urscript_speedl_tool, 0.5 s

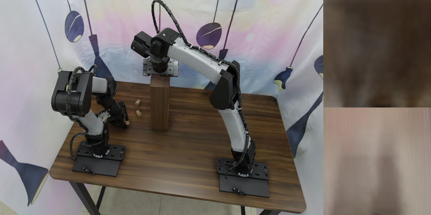R 2 608 753, 6 84 54, 100 -2 -7, 93. L -165 845 684, 41 91 -1, 1 1 100, 46. Camera 860, 0 73 68, 100 0 0

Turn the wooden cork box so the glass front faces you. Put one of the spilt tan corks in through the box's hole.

speedl(in_tool([-0.001, 0.001, 0.003, 0.01, 0.00, 0.00]), a=5) # right
rq_move(0) # right
speedl(in_tool([-0.001, 0.001, 0.000, 0.00, 0.00, 0.00]), a=5) # left
rq_move(127) # left
